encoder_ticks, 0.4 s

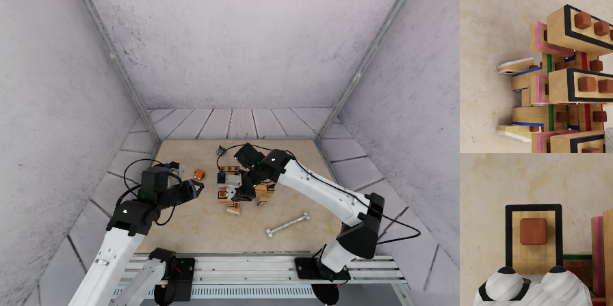R joints 50 101 100 -66 -18 -38, 229 40 226, 0 47 -88, 100 1 1, 58. L joints -12 48 54 -49 23 -34, 233 190 257, 59 -51 -63, -1 -78 63, 52. Camera -43 62 784, 65 0 -76, 0 -100 0
2614,3200,3190,1295,1842,1615,58,1916,2594,2664,1495,2308,1659,52

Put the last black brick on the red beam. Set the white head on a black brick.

2614,3204,3190,1294,1842,1613,24,1916,2594,2664,1495,2308,1659,56
